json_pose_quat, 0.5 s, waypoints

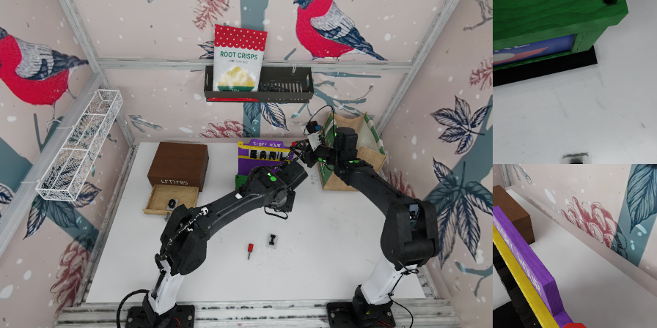R 496 -135 250, 63 71 -32, 74 -67 0, 29. L 316 -64 169, 37 -19 -91, -32 -94 7, 40. Camera -128 72 919, 63 -3 -78, -2 -100 2
{"right": {"position": [0.496, -0.135, 0.250], "rotation": [0.240, -0.742, -0.330, -0.533], "gripper": 0.029}, "left": {"position": [0.316, -0.064, 0.169], "rotation": [0.066, 0.965, -0.154, 0.202], "gripper": 0.040}}

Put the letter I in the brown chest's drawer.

{"right": {"rotation": [0.241, -0.743, -0.329, -0.531], "gripper": 0.030}, "left": {"position": [0.256, -0.051, 0.103], "rotation": [0.002, 0.992, -0.122, -0.010]}}
